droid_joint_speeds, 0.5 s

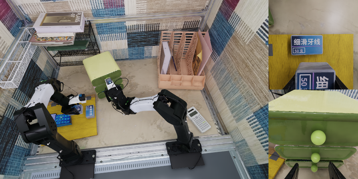R joints 57 114 68 25 33 9, 373 100 155, 88 37 -31, 39 -92 3, 50. L joints 14 94 71 -75 21 100, 259 305 117, -7 -39 -92, -99 -7 11, 53. Camera -150 -21 901, 55 -3 -84, -10 -100 -2

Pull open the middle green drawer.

[-0.03, 0.23, -0.04, 0.27, -0.02, -0.01, 0.44, 0.01, 0.02, -0.08, 0.09, 0.00, 0.00, 0.87]
